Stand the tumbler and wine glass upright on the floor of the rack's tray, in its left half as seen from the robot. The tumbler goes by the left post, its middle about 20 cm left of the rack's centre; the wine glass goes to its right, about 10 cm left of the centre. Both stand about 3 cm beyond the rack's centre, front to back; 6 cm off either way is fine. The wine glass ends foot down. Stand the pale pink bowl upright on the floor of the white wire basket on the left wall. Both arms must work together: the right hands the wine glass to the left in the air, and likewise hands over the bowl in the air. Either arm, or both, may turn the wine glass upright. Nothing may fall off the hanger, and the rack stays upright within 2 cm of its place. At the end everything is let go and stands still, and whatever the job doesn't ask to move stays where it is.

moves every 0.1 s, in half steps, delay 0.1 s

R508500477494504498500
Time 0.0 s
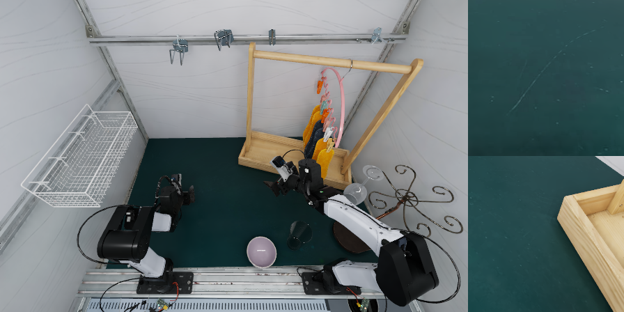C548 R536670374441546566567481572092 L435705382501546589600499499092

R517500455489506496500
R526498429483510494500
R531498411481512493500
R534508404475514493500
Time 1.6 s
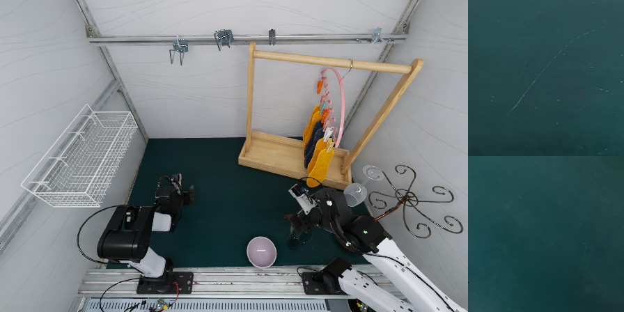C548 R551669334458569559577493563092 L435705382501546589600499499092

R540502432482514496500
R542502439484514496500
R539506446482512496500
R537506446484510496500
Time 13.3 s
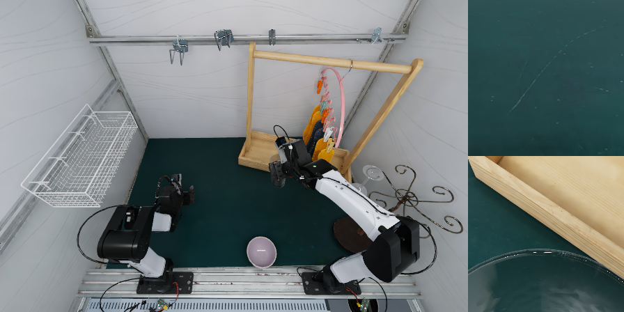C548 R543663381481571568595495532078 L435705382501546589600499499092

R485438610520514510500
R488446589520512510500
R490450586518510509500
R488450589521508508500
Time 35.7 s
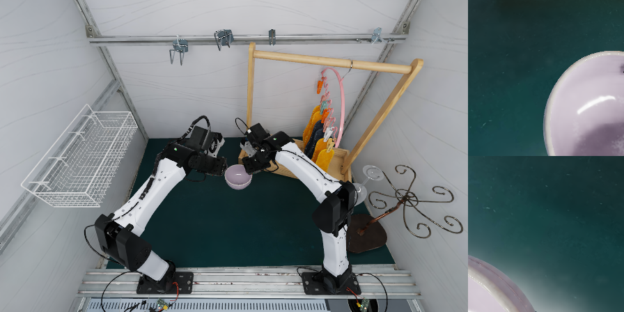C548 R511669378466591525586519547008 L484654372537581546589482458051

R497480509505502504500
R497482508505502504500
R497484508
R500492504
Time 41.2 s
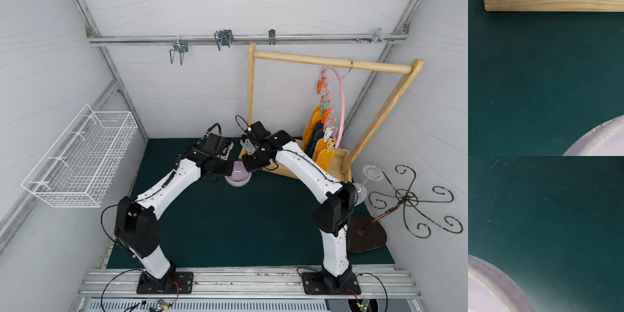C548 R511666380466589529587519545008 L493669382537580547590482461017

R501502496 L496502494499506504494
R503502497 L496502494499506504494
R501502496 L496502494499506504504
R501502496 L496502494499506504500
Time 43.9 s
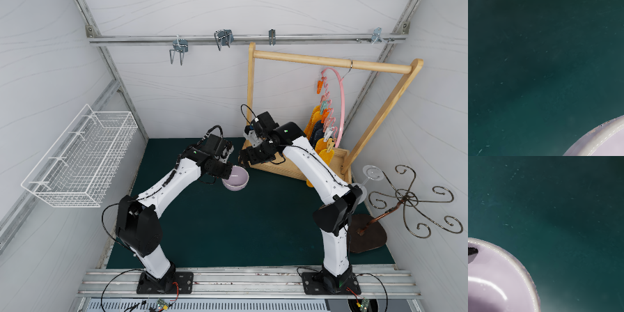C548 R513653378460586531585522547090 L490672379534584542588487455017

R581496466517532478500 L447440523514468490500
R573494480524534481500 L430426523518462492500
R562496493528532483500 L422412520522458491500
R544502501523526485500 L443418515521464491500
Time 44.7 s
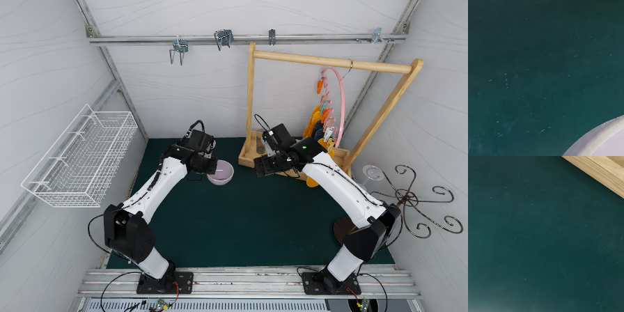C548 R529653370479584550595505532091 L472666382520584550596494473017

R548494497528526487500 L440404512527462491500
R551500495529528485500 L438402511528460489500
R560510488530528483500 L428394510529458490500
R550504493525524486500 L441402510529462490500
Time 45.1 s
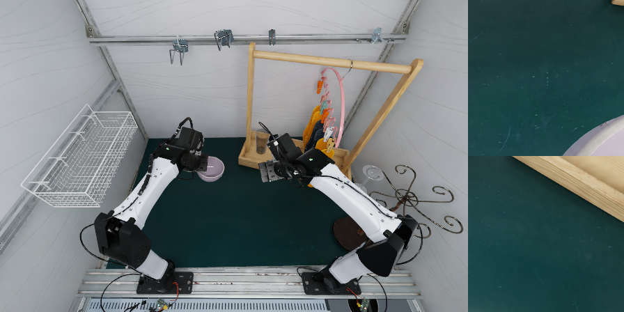C548 R534653367487578561597497525091 L461661382510583555599498485017

R551498493528526487500 L440398506531462490500
R554500492530528488500 L439396503531460490500
R562508482531528486500 L427392501531458490500
R553502490528526489500 L437398502531462490500
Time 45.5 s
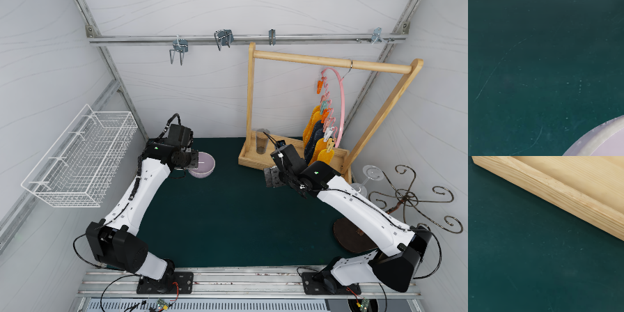C548 R540654364495572569598490518091 L452654381501581559600500497017

R554498492529526490500 L439396497533462491500
R557500491532528488500 L439396492533460491500
R566508482533530487500 L429390491536458490500
R556502487528526489500 L440398495536462490500
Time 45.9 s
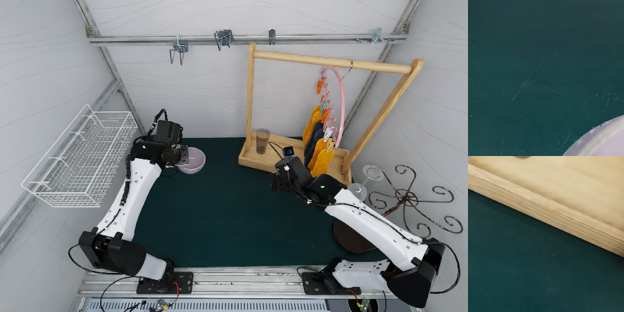C548 R546655361502563577598485509091 L443647380492578563600503509017

R558500487531526492500 L440394490538462491500
R561502486533528491500 L441392487537462492500
R568510478534530489500 L432384483538458491500
R555502484529526491500 L441394487538462491500
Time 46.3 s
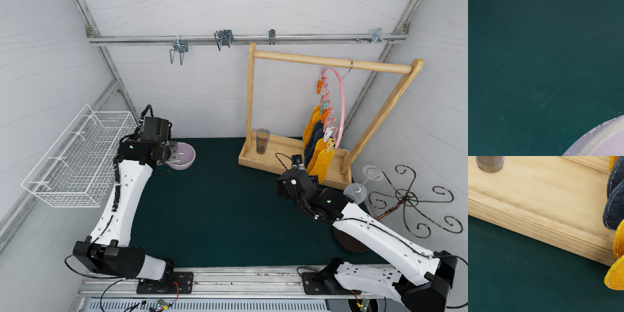C548 R553656358510553584598482500091 L434639378484574565598503521017

R557500485530528494500 L442392483540462491500
R562504482530530494500 L442392478539462493500
R572514473533532493500 L434382476541458492500
R559508479526528493500 L445394482540462491500
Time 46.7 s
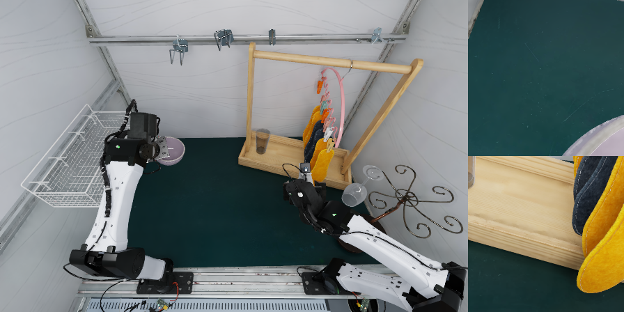C548 R560657355518543589598481489091 L425630376475569567595503533017

R560508477528530493500 L446396480540462491500
R564510477530532494500 L444398479539462493500
R573520470530534494500 L434390476541458492500
R563512474525530495500 L446404484539464493500
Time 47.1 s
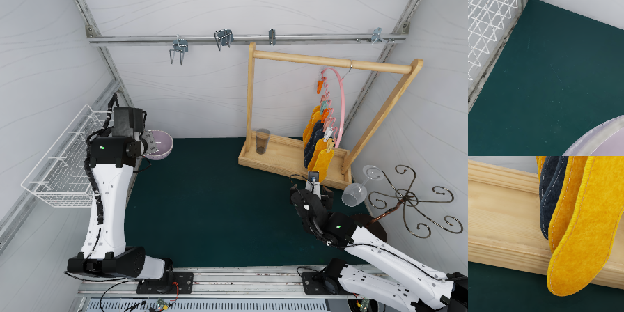C548 R567660351527533591596481478091 L417620373466564569590500544017

R563508474527530495500 L445408488539464493500
R566516471529532496500 L443410487539462493500
R578528463530536494500 L433400486543458493500
R562516472522532493500 L449412488541464494500
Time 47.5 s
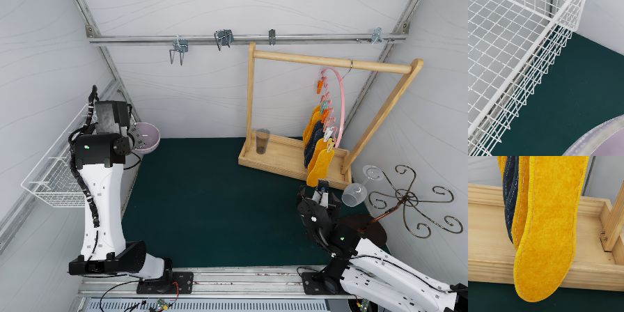C548 R575663348536522591593485467091 L409611370457558569584498555017

R564514471521534495500 L443414487541464494500
R571518469522536498500 L436416489540462496500
R584534463522540498500 L422410490544458497500
R589530462522542498500 L415418488543456499500
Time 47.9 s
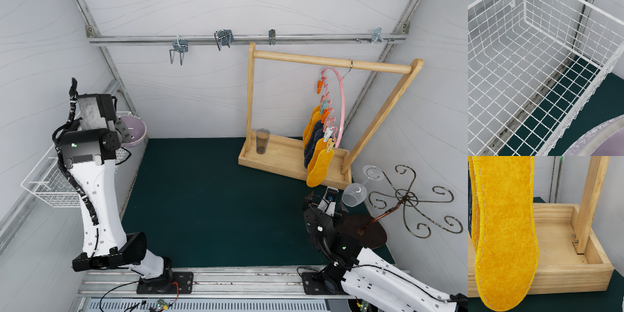C548 R583666344546513588589490455091 L400604369447553567576494565017

R585518466522542499500 L412426484540454500500
R582518469518538498500 L410432484540454502500
R563510474513530499500 L409442481537454503500
R543508482510522497500 L409452475534456506500
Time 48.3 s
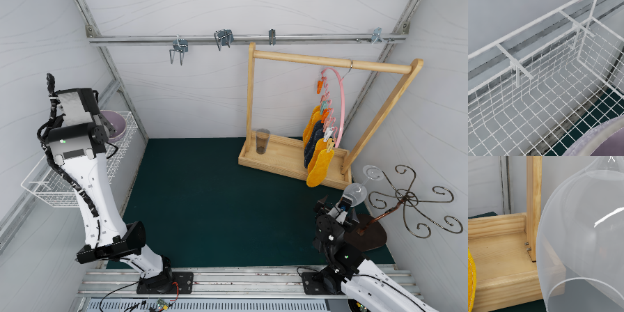C548 R595669340560505580580497440091 L387601367435549558564493577017

R526506488505514498500 L405450473535454509500
R518512492501510498500 L433448484537466509500
R514514490499508497500 L445468486532468501500
R509516493497506497500 L452490486525468495500
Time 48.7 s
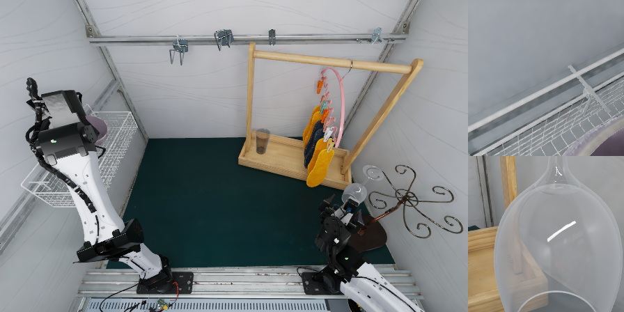C548 R599668339564502576576500436091 L374602362426548547551495586017

R507516492497506497500 L467514486520468480500
R507518492497508497500 L481532489515472471500
R508520490497508497500 L496520494517478477500
R508520490497508497500 L505518493519480477500
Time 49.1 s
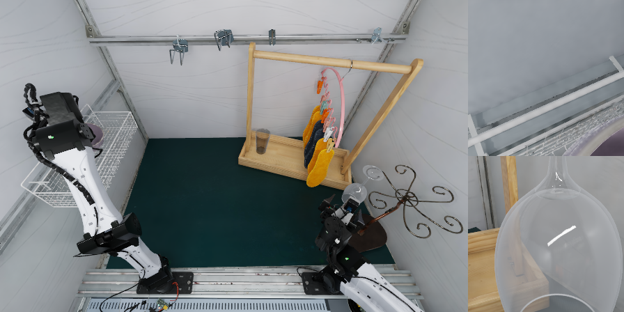C548 R599667340564502577577500436091 L370610361427558537542495591017

R510522491495508496500 L507510492521482478500
R510522491495508496500 L504506495520480480500
R510524491495508496500 L500504500521482482500
R508524490495508496500 L501498503521482489500
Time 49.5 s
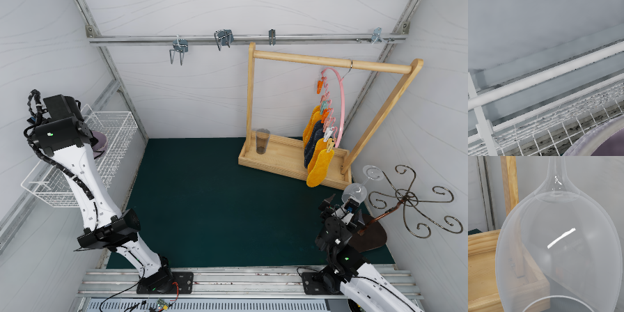C548 R599667340564501577577501436091 L371616360434568532538494592017

R508524490495508496500 L501494503521484491500
R508522490495508496500 L499492504520484492500
R510522491495508496500 L496492505520484492500
R510524489493508495500 L495492507520484492500
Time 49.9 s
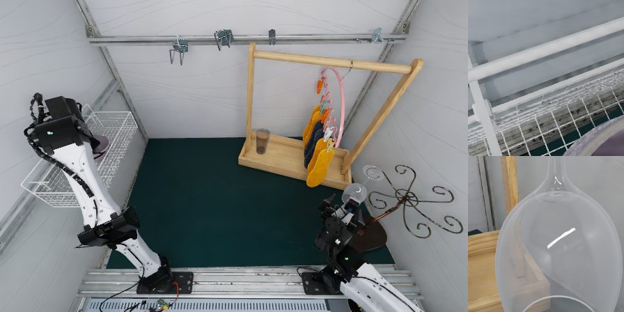C548 R599667340564501577577501436091 L372620359438573529536494593017

R510524491493508495500 L496488505521484495500
R508524490493508495500 L495486507522484498500
R508524490493508495500 L495480507522484499500
R508524490493508495500 L493478506521484501500
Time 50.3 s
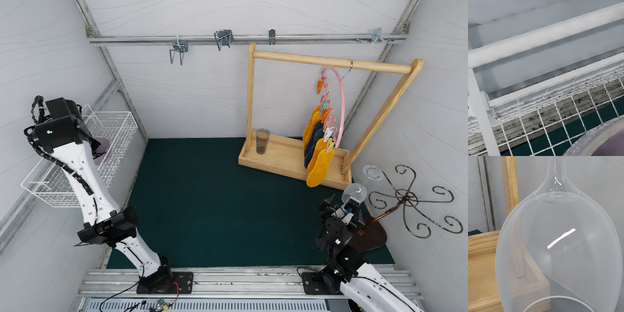C548 R599667340564501577577501436091 L372623359441576527535494594017

R510524491493508495500 L493472506523484502500
R510524489493508495500 L493474506522484504500
R510520491494508498500 L494474504522484504500
R507518492494506498500 L495476502520484503500
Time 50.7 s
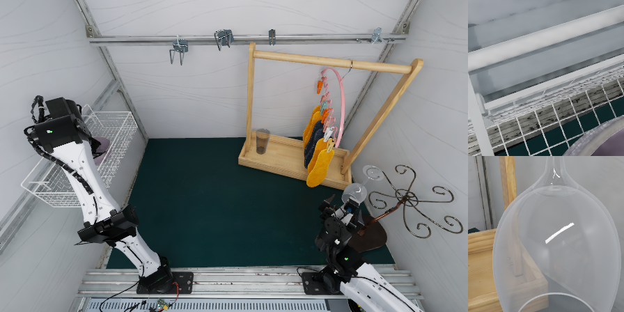C548 R599668339565501576576500435091 L372623359442577527534493594017

R507516492496506499500 L495476502520484503500
R507514492496506499500 L495474502520486503500
R507512492498506499500 L495474502520486503500
R507512492498506499500 L495474502520486503500
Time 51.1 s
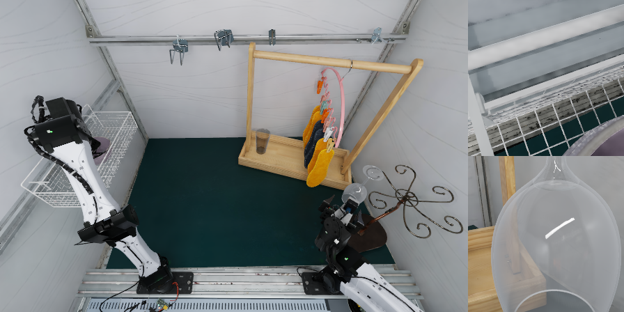C548 R599669339565502576576499435091 L372623359442577527534492594017

R507512492498506499500 L495474502520486503500
R507512492498506499500 L495474502520486503500
R507512492498506499500 L495474502520486503500
R507512492498506499500 L495474502519486505500
R507512492498506499500 L495474502519486505500
R507510494 L495474502519486505500
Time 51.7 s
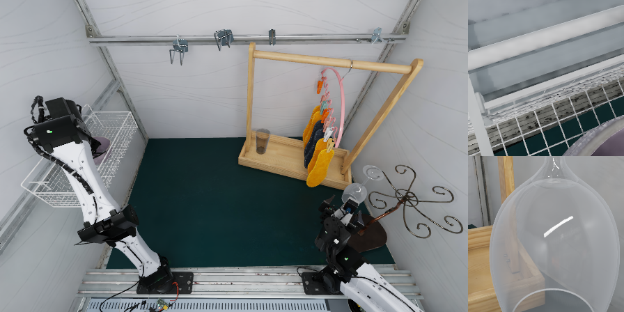C548 R599669339565502576576499435091 L372623359442577527533492594017

R504508495 L495474502518486504500
R503506497 L495474502518486504500
R501504498 L495474502518488504500
R501504498 L496482500514488503500
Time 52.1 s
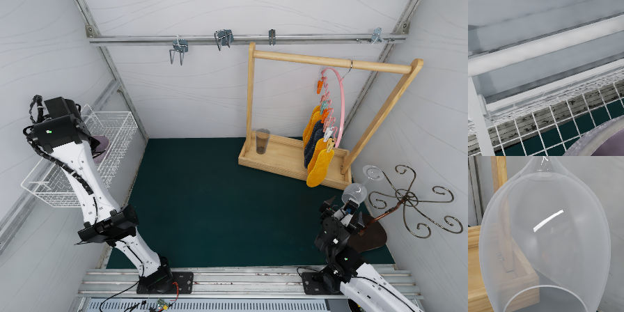C548 R600669338567502575575498433091 L372622359442576529533490594017

R501504498 L496484500514488503500
R501504498 L496484500514488503500
L496484500514488503500
L496482500514488503500
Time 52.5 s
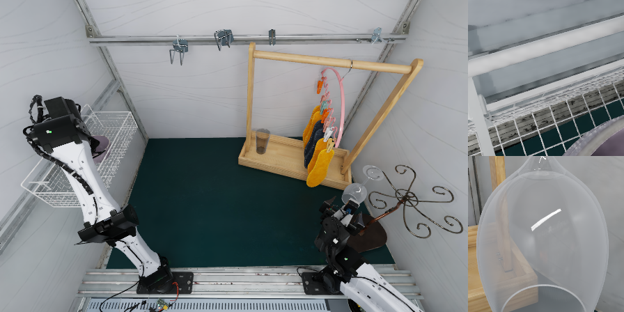C548 R600670338567502574574498433091 L372622359442576528533490594017

L496482500513488505500
L496482500513490505500
L496482500513490505500
L494476500514490507500
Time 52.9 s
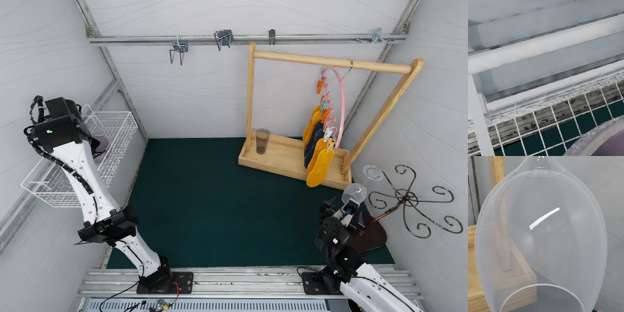C548 R600670338567502574574498433091 L372623359442577527531490594017

L496470500516492508500
L496468500516492508500
L496468499516492508500
L496468500516492508500
R505496508503500499500 L496470500520490510500
R512492515504500495500 L494474500522488510500
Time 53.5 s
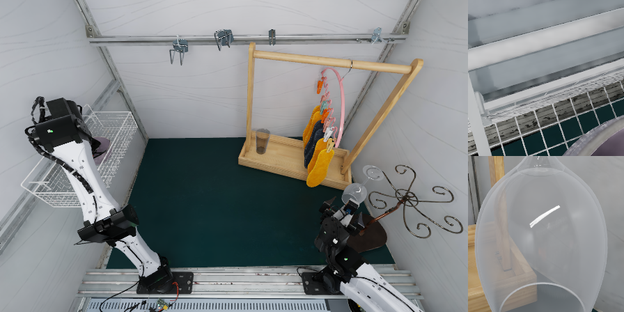C548 R600670338567502574574498433091 L372624359443577527531490595017

R521490529506498496500 L494480500524486511500
R525484541506496496500 L490478503527486514500
R524482550505492498500 L488484504525488513500
R520482554507488498500 L485488505521488512500
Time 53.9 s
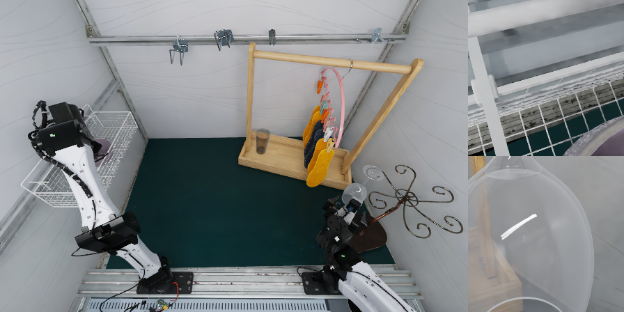C548 R606671340571501570570496429091 L373625358441576528529487595017

R514480550507486498500 L486490508515490510500
R507476545509486499500 L486494510512490509500
R496472533511486500500 L486494510510490508524
R494470523513488500500 L486492510510490508524
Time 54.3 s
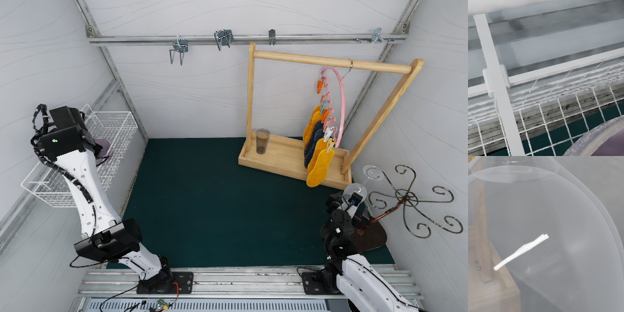C548 R610672346570503571571495430091 L373626358440574531529484594020

R492468516511492500500 L488492508509490505516
R496472511509494499500 L492492505507492505500
R497474509507496498500 L492494504507492505500
R497474509507496498500 L492494504507492505500
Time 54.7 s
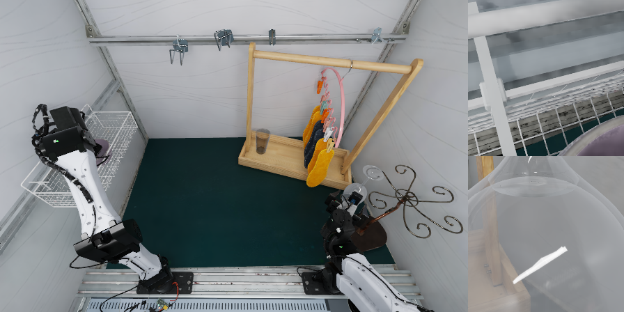C548 R609672347568502573573496432091 L372626359438572531528483594040

R499474508507498498500 L493494502506492502500
R499474508509498499500 L496492500506492502500
R499474508509498499500 L498474499508492507500
R498476510507498498500 L500458500508494514500
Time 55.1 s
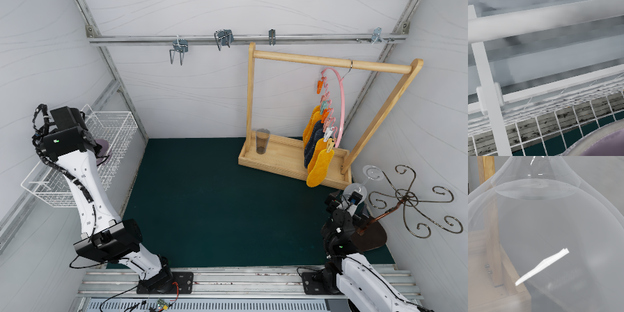C548 R609671347568501573573496432091 L371626359438572531528483595040

R499478508505498498500 L505432498513494528500
R499480508 L512418496513494539500
R499478508505498498500 L521408491515494546500
R499478508506498500500 L523402485519492547500
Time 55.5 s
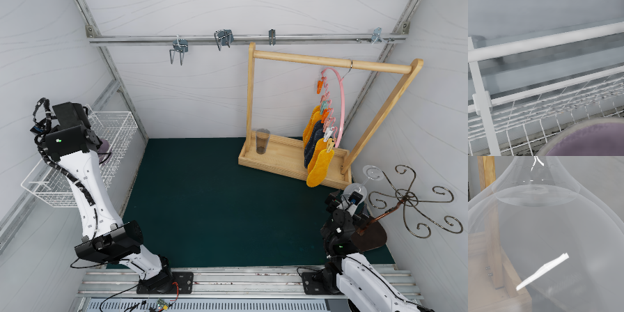C548 R609671347568501573573496432091 L373618360430563534531483594040

R499478508506498500500 L519412484518492543500
R499480508506498500500 L514426484517490536500
R499480508505498498500 L510442489512490530500
R499478508505498498500 L511452493512490526500
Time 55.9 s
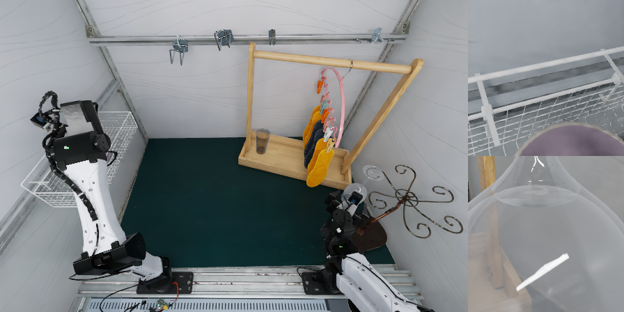C548 R609671347568501573573496432091 L378607358420546539535483592040

R499480508504498500500 L509458493509492521500
R499480508 L508462490510492519500
R499480508 L506466489512492515500
R499480508 L508470490510494514500
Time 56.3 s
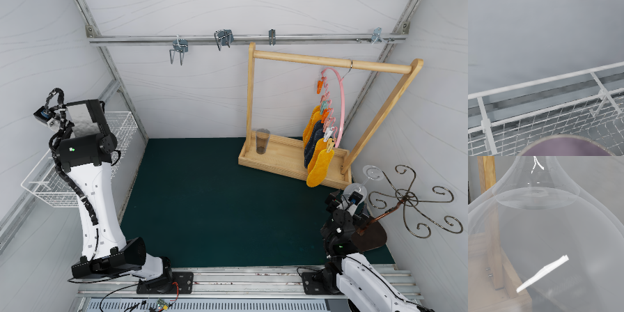C548 R609671347568501573573497432091 L380602358416538539536485592040

R499480508504498500500 L507474492509494510500
R499480508504498500500 L507476494509496510500
R497482508 L508476495509496510500
R498484506 L508478495509496510500
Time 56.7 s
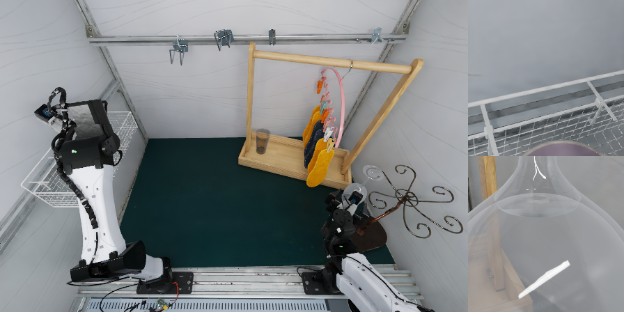C548 R609671347568500574574497432091 L381600357414533539536485592040

R498484506 L507480494508496507500
R500484506 L502486494507496505500
R500484506 L500490496508496503500
R498484506 L501490498508496503500
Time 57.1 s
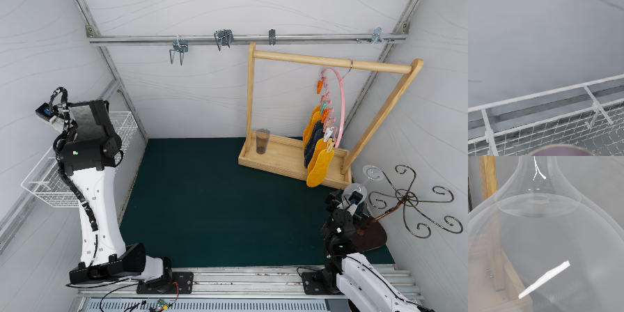C548 R609671347568500574574497432091 L381598357413531539536485592040

R498484506 L501490496508496503500
R500484506 L501492496506496502500
R500484506 L501492496506496502500
R498484506 L501492498506496502500
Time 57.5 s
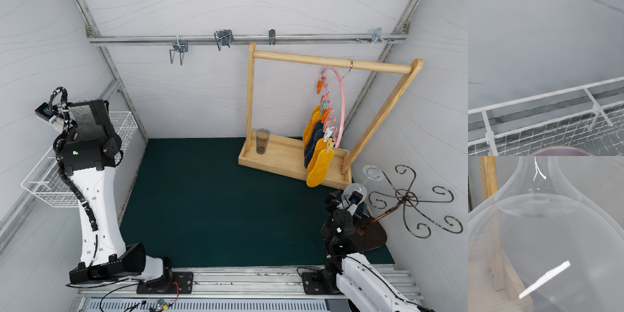C548 R609671347568500574574497432091 L381598357413530539536485592040

R498484506 L503492499506498502500
R498484506 L503494499506498500500
R500484506 L503494499506498500500
R500484506 L503494499506498500500
R498486506 L503494499506498500500
R499490504 L503494499506498500500
R499490504 L503494499506498500500
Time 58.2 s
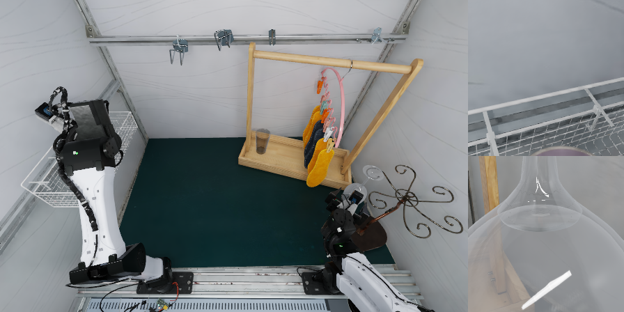C548 R609670348568500574574497432091 L381598357413530539536485592040

R499490504 L501494498506498500500
R499490504 L501494498506498502500
R499490504 L499496497
R499492504
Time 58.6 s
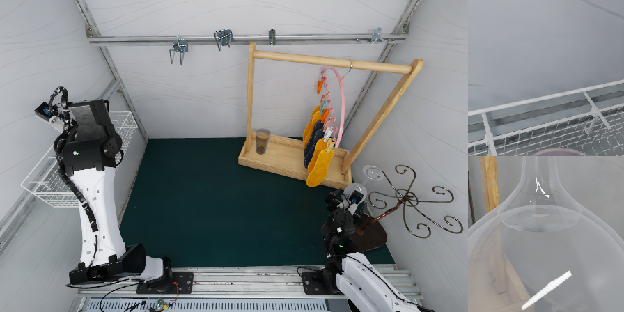C548 R609670348568500574574498432091 L382597357413529539535484592040

R499492504
R499496502
R499498502501498498494
R499498502501498498494
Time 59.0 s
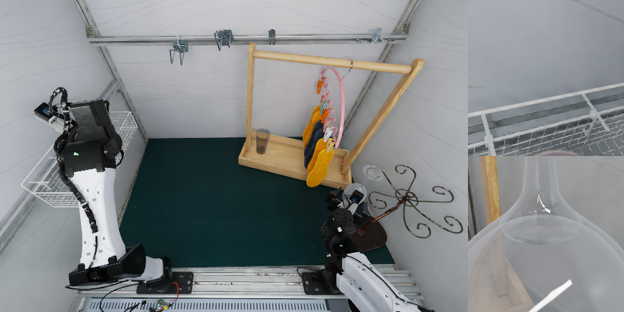C548 R609669348568499574574498432090 L382597357412528539535483592040

R499498502501498498488
R501498503503500499488
R502498501502500501488
R502498501502500501488
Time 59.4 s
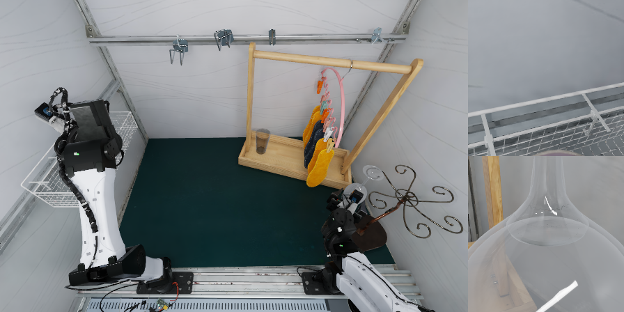C548 R609669348567499574574498433074 L382597357412528539535483592040

R502498501502500501488
R500498500500500500488
R500498500500500500494
R500498500500500500494
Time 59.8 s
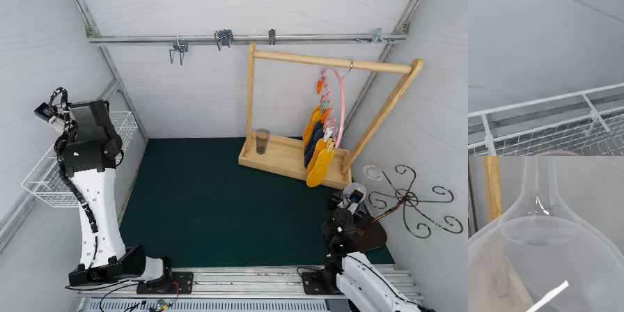C548 R609669348567499574574498433068 L382597357412528539535483592040

R500498500502500501494
R500498500502500501504
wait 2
R502492501 L512504502501504496506
R500484500 L524506505502510494506
R502472501 L547512507506520489500
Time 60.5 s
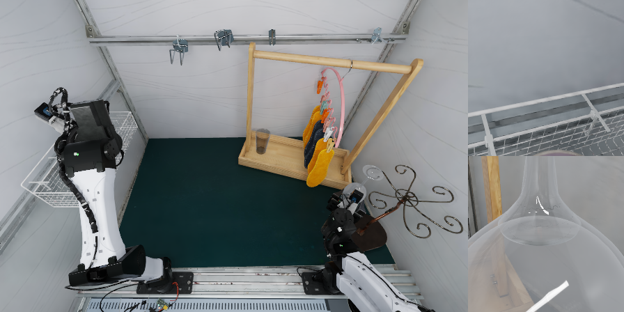C548 R609669348567500574574497433068 L382597357413528539536483592044

R504462500 L565520509508530484500
R510466497503496499500 L575528511508536479500
R516476497503494499500 L577530511509538476500
R517492495500492500500 L577536516507538475500
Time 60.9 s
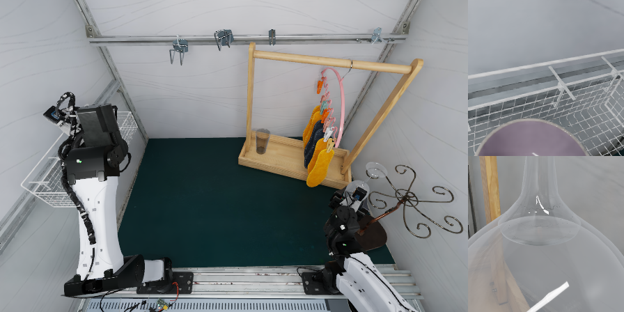C548 R610664348567499574574498433068 L391598357420530552546476585045

R510496495498488499500 L578540518505538474500
R505498493498486499500 L580544519504538472500
R505500487500486500500 L579542517504538472500
R503502482498486499500 L580542515504538472500
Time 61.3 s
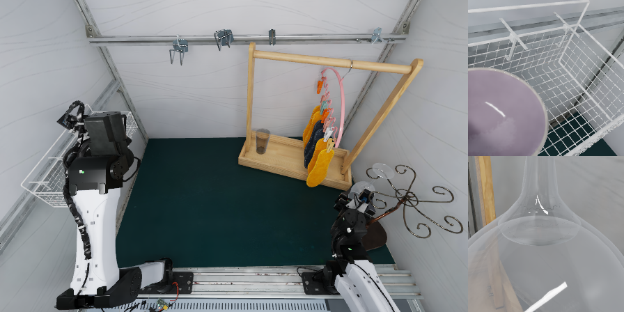C548 R613663345565498576576498435068 L402602359434536566557467575045

R500506477498484499500 L580542515504538472500
R485512477496482500500 L584542514505538470500
R469516480494480500500 L584538516505538470500
R448520491494480500500 L585536519506536468500
